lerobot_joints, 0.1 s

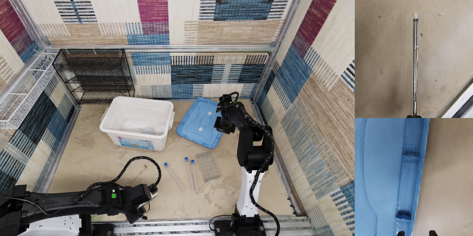R joints 1 119 95 -53 5 23, 450 -312 67, 21 -9 -97, -39 -92 0, 21. L joints -71 70 35 -42 -5 -17, 81 103 47, 13 -19 -97, -81 -59 1, 2. Camera -122 -53 886, 63 -2 -77, -3 -100 0
{"right_j1.pos": 0.5, "right_j2.pos": 119.1, "right_j3.pos": 94.7, "right_j4.pos": -52.5, "right_j5.pos": 5.4, "right_j6.pos": 23.0, "right_grip.pos": 23, "left_j1.pos": -71.3, "left_j2.pos": 69.6, "left_j3.pos": 35.2, "left_j4.pos": -42.5, "left_j5.pos": -4.9, "left_j6.pos": -17.2, "left_grip.pos": 3}

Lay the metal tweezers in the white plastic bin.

{"right_j1.pos": 0.5, "right_j2.pos": 119.1, "right_j3.pos": 94.7, "right_j4.pos": -52.5, "right_j5.pos": 5.4, "right_j6.pos": 23.0, "right_grip.pos": 24, "left_j1.pos": -69.2, "left_j2.pos": 67.6, "left_j3.pos": 39.0, "left_j4.pos": -50.0, "left_j5.pos": -3.8, "left_j6.pos": -14.3, "left_grip.pos": 0}
